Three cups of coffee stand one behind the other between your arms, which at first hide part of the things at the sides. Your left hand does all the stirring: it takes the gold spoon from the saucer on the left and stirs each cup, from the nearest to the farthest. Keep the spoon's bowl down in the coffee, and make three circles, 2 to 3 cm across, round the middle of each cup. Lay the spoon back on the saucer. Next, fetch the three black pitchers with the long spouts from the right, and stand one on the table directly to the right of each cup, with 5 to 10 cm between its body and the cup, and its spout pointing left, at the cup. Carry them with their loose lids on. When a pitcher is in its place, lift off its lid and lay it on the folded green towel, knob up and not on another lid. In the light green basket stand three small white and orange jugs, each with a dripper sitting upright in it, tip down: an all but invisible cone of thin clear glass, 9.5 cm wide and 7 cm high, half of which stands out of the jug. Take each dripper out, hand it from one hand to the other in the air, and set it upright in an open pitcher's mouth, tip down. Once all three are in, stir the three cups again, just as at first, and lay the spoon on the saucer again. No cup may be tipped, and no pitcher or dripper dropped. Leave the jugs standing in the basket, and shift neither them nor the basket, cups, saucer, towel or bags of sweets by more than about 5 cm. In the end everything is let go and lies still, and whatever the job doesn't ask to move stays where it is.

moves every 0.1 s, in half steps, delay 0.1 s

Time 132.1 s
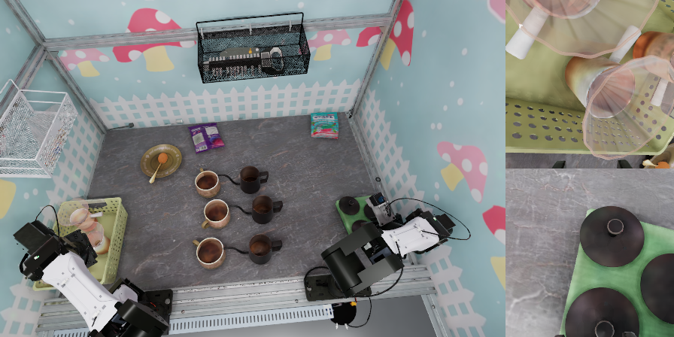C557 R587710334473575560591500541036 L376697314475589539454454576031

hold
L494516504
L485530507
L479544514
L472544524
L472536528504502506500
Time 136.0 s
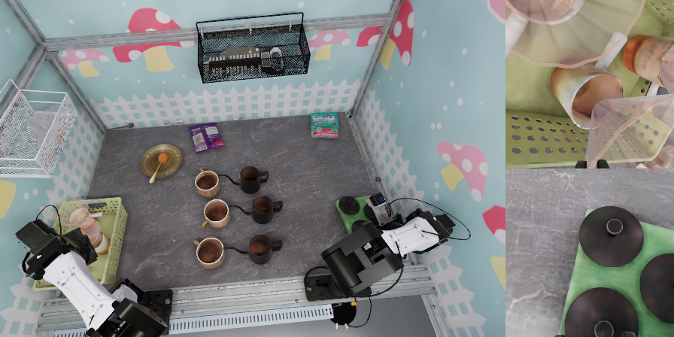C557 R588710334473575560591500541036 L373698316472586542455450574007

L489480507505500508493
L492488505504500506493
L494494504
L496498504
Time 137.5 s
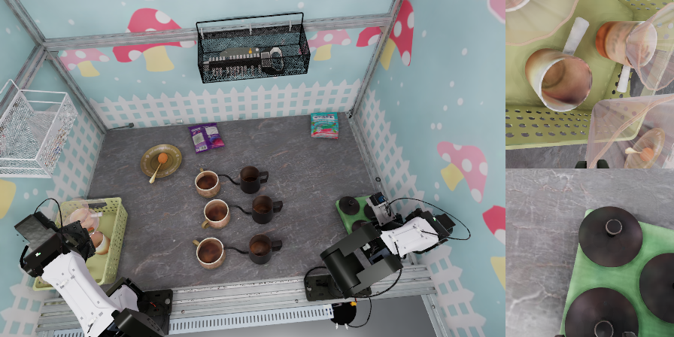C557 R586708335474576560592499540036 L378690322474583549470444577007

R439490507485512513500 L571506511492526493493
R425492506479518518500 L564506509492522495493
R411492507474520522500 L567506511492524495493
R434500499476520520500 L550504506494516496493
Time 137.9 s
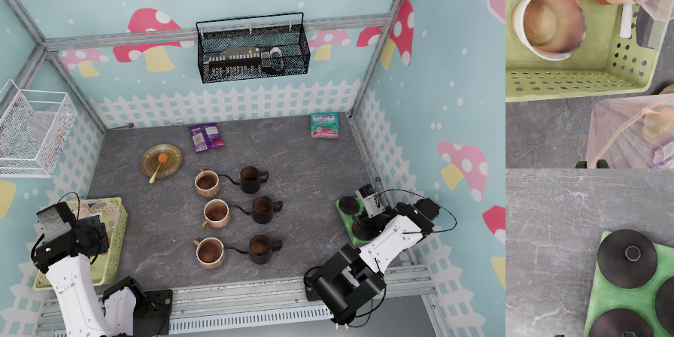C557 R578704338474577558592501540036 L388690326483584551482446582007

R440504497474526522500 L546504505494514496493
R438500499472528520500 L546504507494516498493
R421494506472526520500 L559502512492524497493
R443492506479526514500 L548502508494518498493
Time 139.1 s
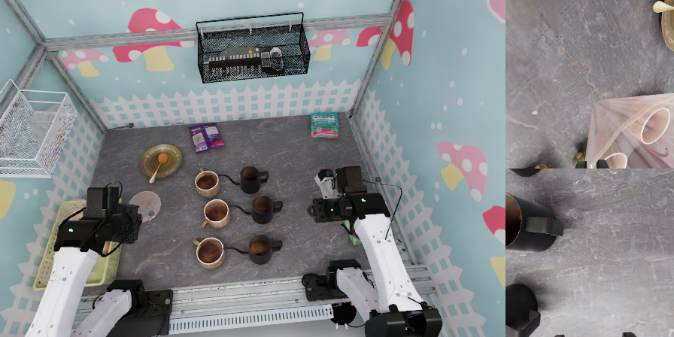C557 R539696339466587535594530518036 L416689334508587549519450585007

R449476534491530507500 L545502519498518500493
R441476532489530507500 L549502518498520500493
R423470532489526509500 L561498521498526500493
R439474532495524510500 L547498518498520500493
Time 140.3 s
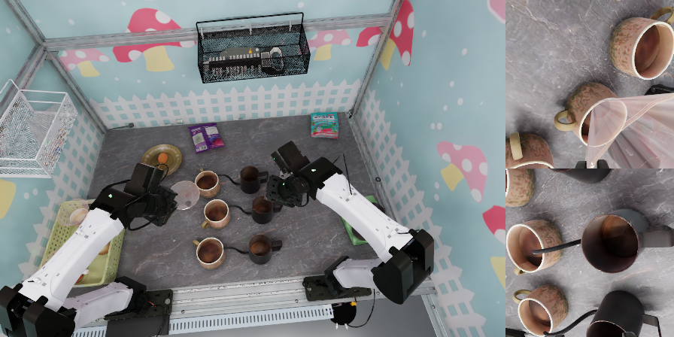C557 R505686346461590521590542486036 L442689345524589539550454573007

R440486520492518505500 L561504511498532498493
R441486518492518505500 L563502511496534498493
R434484519492516505500 L573502516496536500493
R455492515494512504500 L551504510496526498493
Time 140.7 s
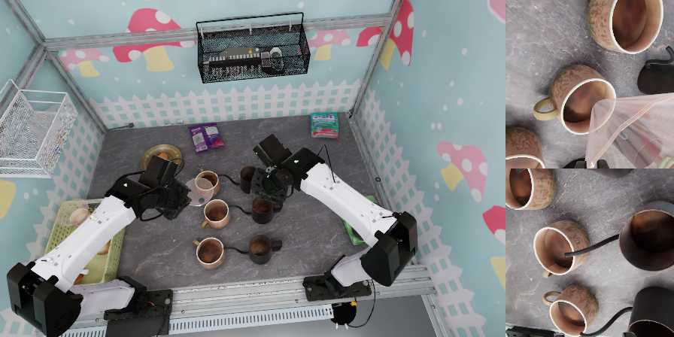C557 R497683348460590519587544479036 L450689347529589535559454566007

R463496513496510504500 L540504503496524498493
R467498512496510502500 L534504501496522500493
R461496511496508504500 L538502501496522500493
R463498511498506504500 L536506499494522500493
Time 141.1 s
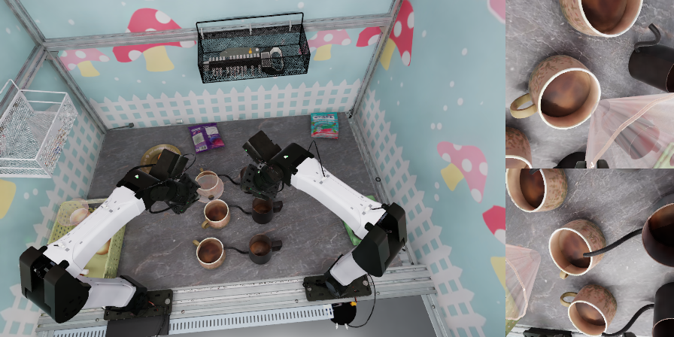C557 R491682349459590517585544472036 L456689350533589533565454560007

R471500508 L529508494494518500493
R473500508500504502500 L525508494494516500493
R473500510 L523508492494514500493
R475504512 L523508494494514500493
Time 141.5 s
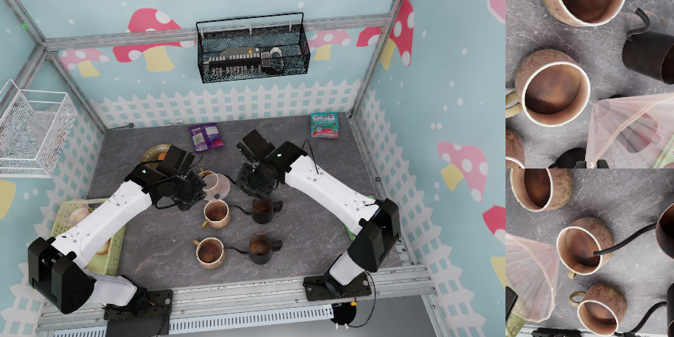C557 R487682349459590516584544469036 L460689352536589530569454555007

R475506510500502502500 L523508494494514500493
R477506510 L519508493494514502493
R479502510 L513508489494510502493
R483500511 L509508487494508502493
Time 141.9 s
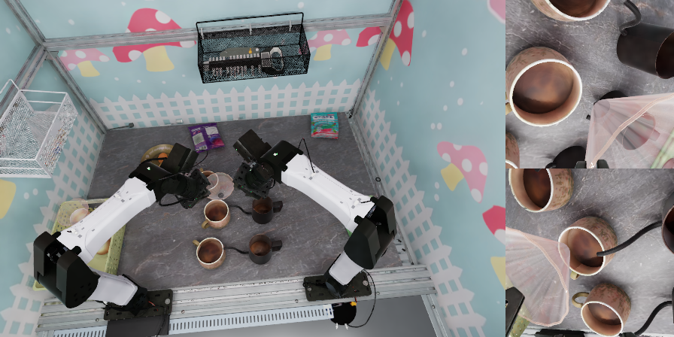C557 R486683350460590515584543467036 L463688353537588529571453553007

R483498511 L503510484494506502493
R483498511506498502500 L503510486494506502493
R485500511506498502500 L501510486494506502493
R487500509 L501510486494506502493
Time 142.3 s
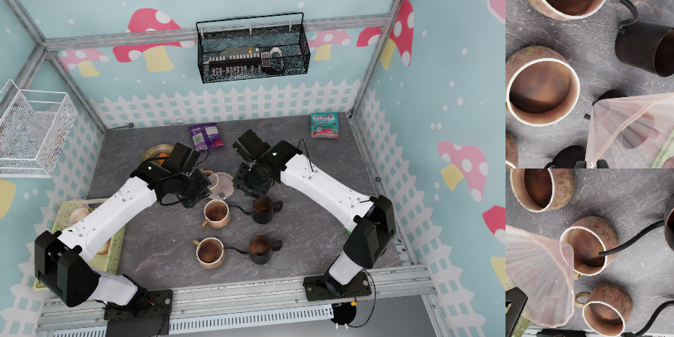C557 R485683350459590516584544467036 L463688353537589528572453552007

R491500507 L501510488494504502493
R496498504 L501508490494504500493
L501508492
L500504496
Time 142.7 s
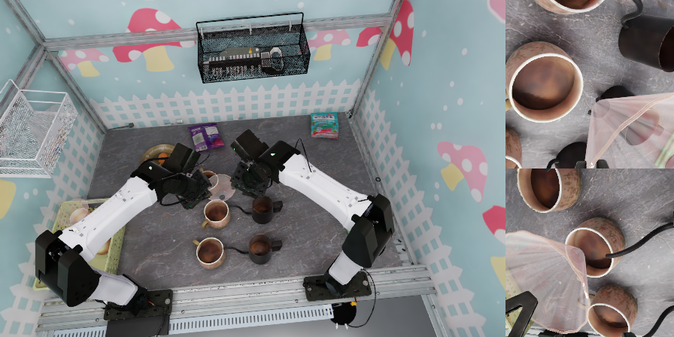C557 R484682351458589516583545468036 L464689351538589526573455551007

hold
L498504500
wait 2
R492514503
R485528507
R485528507
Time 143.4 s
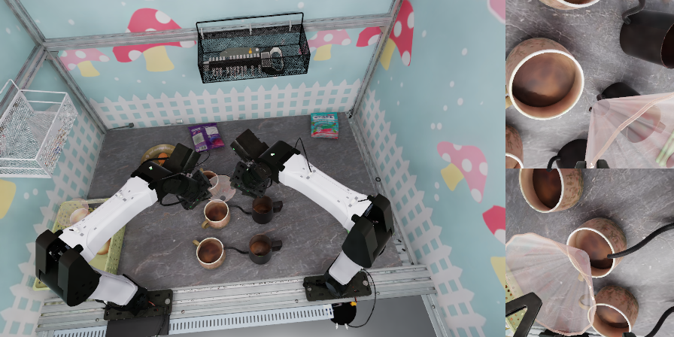C557 R483682351457589517583546468036 L464689351538589525573455551007

R487536507498502498500
R492540505
R494542504496502496500
R496540502494502496500
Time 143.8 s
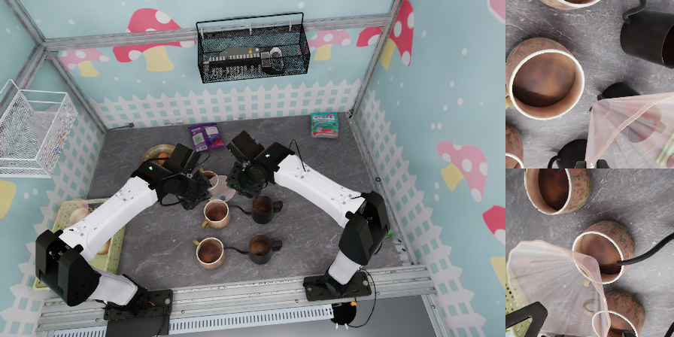C557 R480685352456588517583547470036 L464689351538589525573455551007

R498536502496504496500
R498534500496504496500
R498536498496504496500
R498536500496504496500
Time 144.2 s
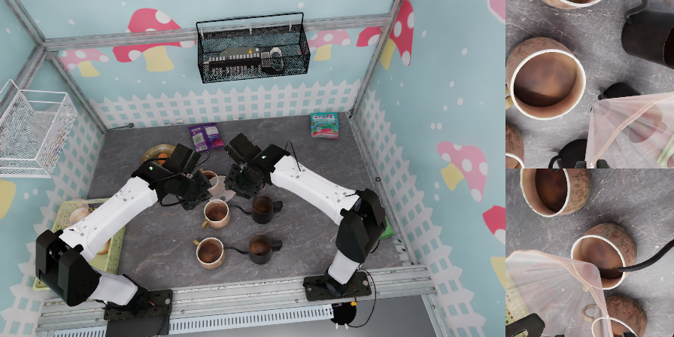C557 R478688353457589517583547470036 L464690351538589524573455552007

R502534500496504496500
R504528498496504496481
R506522498496504496482
R508520497496504496490
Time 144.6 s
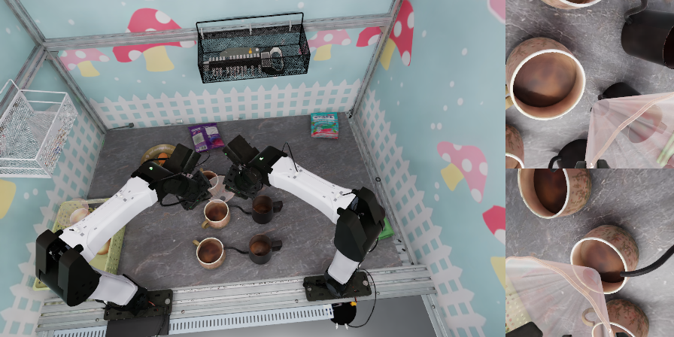C557 R478690353457589517583546470018 L464689351538589525573455551007

R506520496494504498500
R506520496494504498500
R506516496496502498500
R504512496496502498491
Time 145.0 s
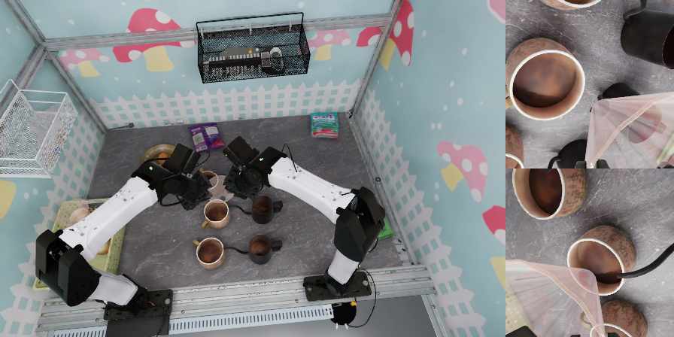C557 R478692353458589516584545469018 L464689351538589525573455551007

R502506498498502498491
hold
hold
hold
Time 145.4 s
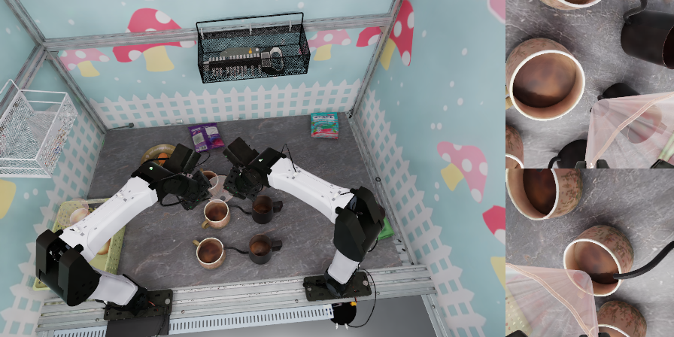C557 R478692353458589516583545468008 L464690351538589525573455551007

hold
R502500500500500500493
R502500500500500500493
R502500500500500500495
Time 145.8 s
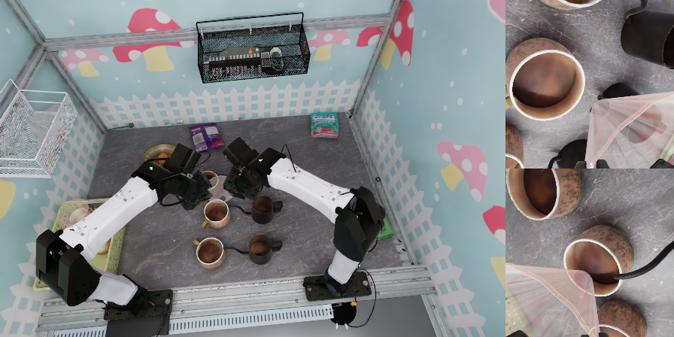C557 R478692353458589516583545468006 L464690351538589525573455551007

R502500498500500500495
R502500500500500500495
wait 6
L500498500500500500519
L500498500500500500519
L500498498500500500516
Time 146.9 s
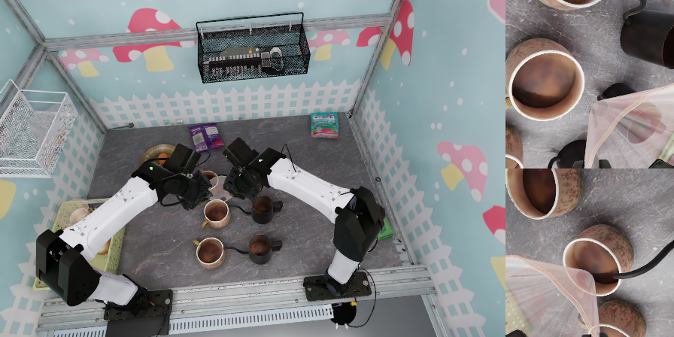C557 R478693352459590515584544468005 L464690351538589525573455551017

R498492502
R496492504
R496492504
R496492504 L490480493
R496492504 L483462487
R496492504 L460448477500494500500
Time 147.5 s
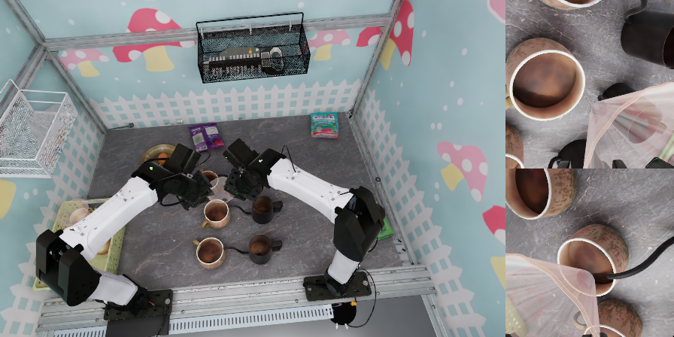C557 R479693352459590515584543467005 L463689351537590524573456552026

R496492504 L440438469502488500500
R496492502 L430444467502486500500
R505494490 L425464460500476502500
R516496477 L421486458498468502500
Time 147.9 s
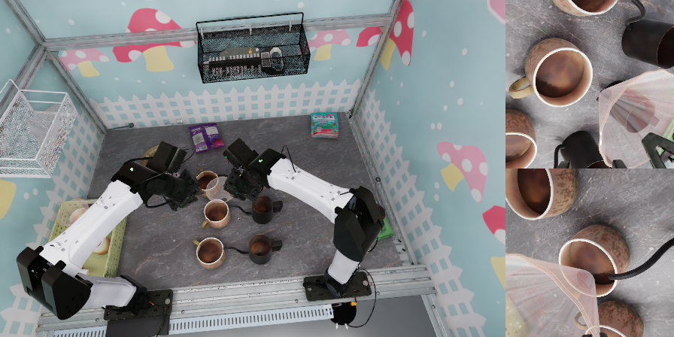C557 R479693352459590516584544468005 L455680347537588529569453555026

R522496474 L429504459496468502500
R538498455 L425514460494464504500
R545500441 L426516464496460504500
R547504435 L430516467496460504500
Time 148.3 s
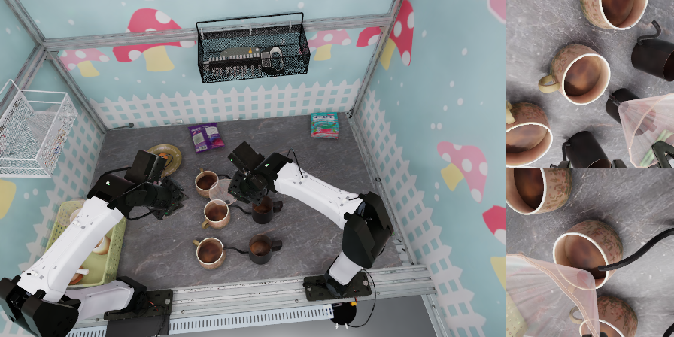C557 R484693347458589516583545467005 L445680341533588534558453566026

R547502431 L430516467496460504500
R549504432502500498496 L428514467496460504500
R556510428 L426518466496458506500
R558512428 L425518462496458506500
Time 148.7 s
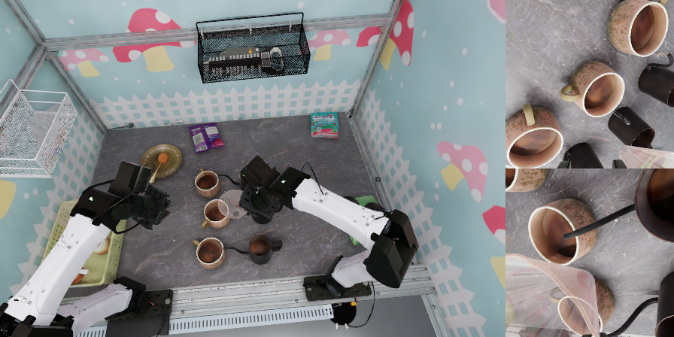C557 R492692336457589517583546469005 L435681336526588539544453576026

R562514428 L423518460496456506500
R557516436 L428518465496460504500
R557518436498502494496 L425520460494456504500
R557518436498502494496 L421522456494454504500
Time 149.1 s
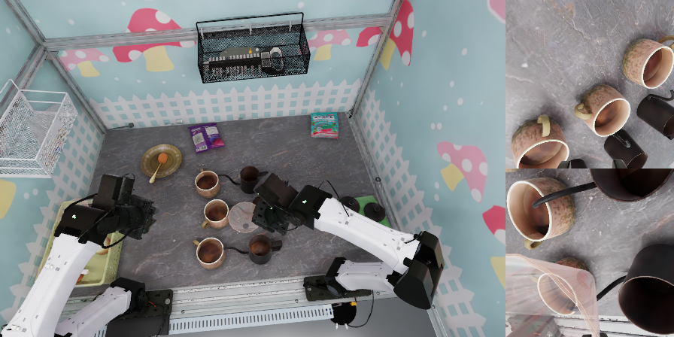C557 R499692327456588519582548470005 L426681332519588544529452583026

R546520449496502494496 L435520461494462506500
R543520457497504492496 L433520457494460506500
R539522463497504492496 L429522455494458506500
R534524469497502492496 L439522461494464504500
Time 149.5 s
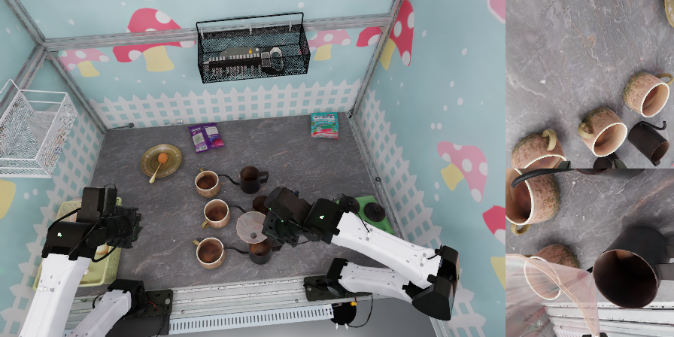C557 R505693319455587519582549470005 L415682326508587548509451587026

R530524476497502492496 L437524457492462503500
R523528484497502492496 L435524455492460503500
R517528485497502492496 L447520462494468504500
R513522489498502494496 L449520458494468504500
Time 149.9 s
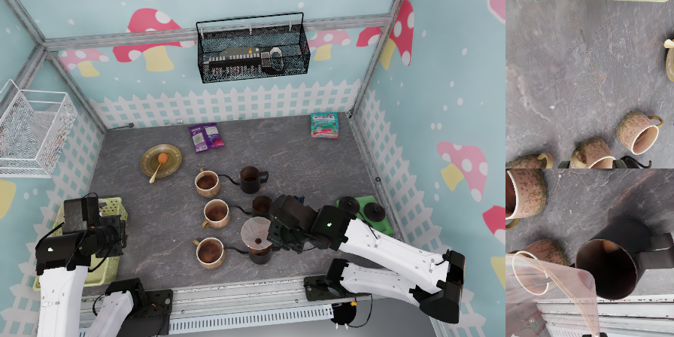C557 R508695316456588519582548469005 L404685320495588548487452587026

R508514495 L445522456494468502500
R508512497 L455520462494474502500
R506512496 L455522460494474502500
R506512496 L455522459496474502500
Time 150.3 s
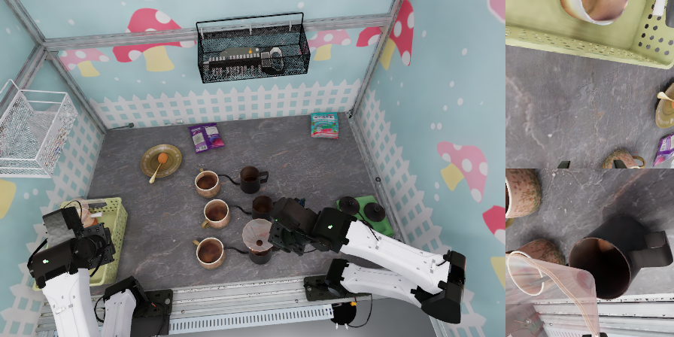C557 R509695315456588519582548469005 L396686316486588546472452583026

R506510496 L461520465496478502500
R504506498 L459518463496476502500
R502504500 L455518464496476500500
R502502498 L462518469498478500500
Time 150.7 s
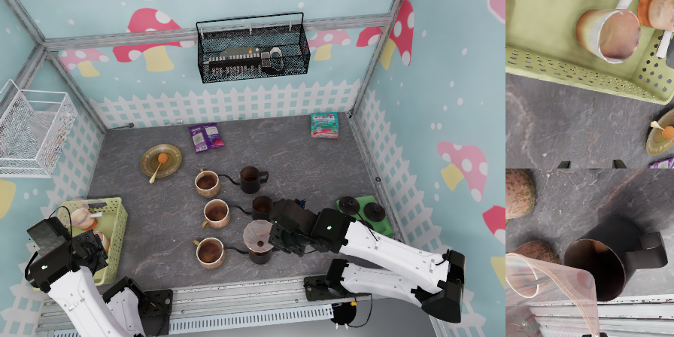C557 R509697315458589519583546469005 L387688309476588541454453575026

L456518469498478500500
L450518470498476502500
L454516472498478502500
L452516472498478502500
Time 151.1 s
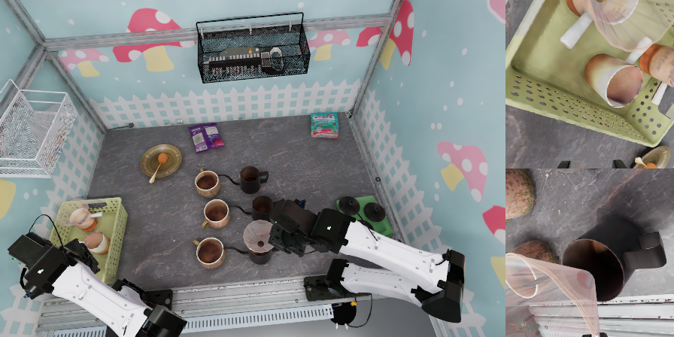C557 R509697315458589519583546469005 L379691303469589534439454565026

L452516474500480502500
L448516470500476502500
L454516476500480502500
L461514483500486504500
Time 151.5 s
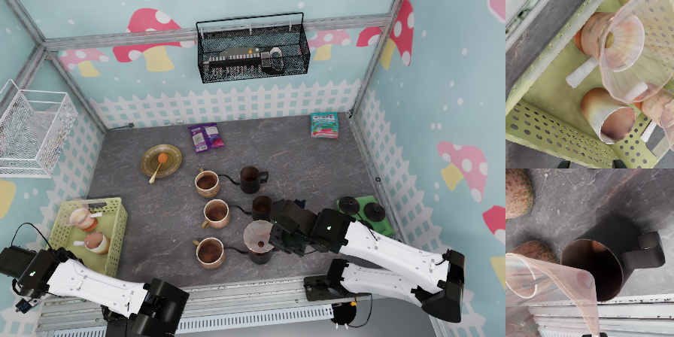C557 R509697315458589519583546469005 L372693299465589529431454556026

L465512485500488504500
L471512486500488502500
L475512488500490502500
L483510493500494500500
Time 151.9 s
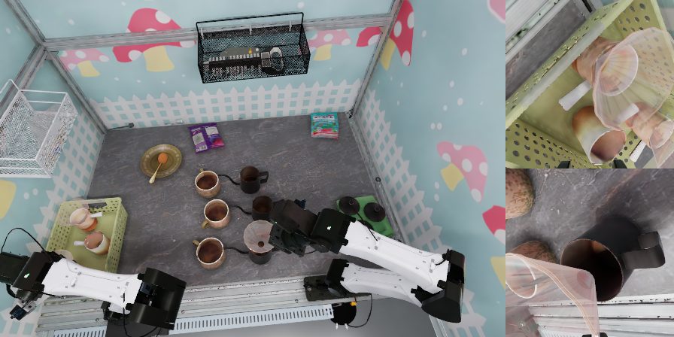C557 R509697315458589519583546469005 L368694297462588527428453551026

L484512495500494500500
L484514495
L484518495500494500500
L484518495500492500500
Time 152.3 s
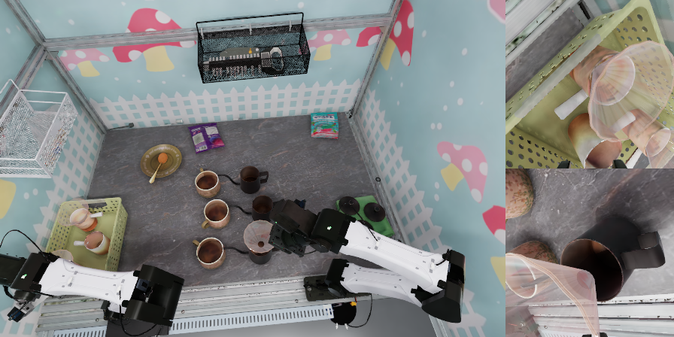C557 R509697315458589519583546469005 L366695296461588526427453550026

L488514497
L490510497
L494508498
L496508496
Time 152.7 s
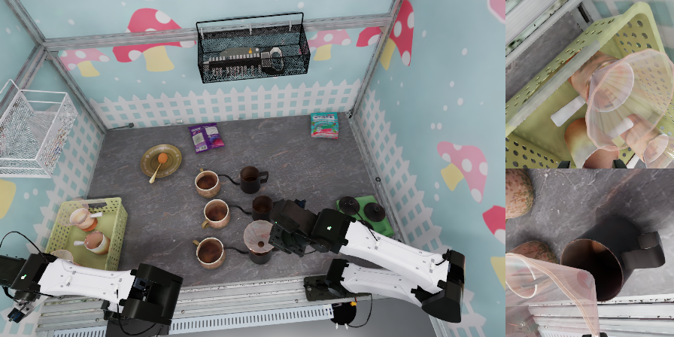C557 R509697315458589519583546469005 L365696296460588526426453548026

L498508496
L498508496
L498506496
L498504496
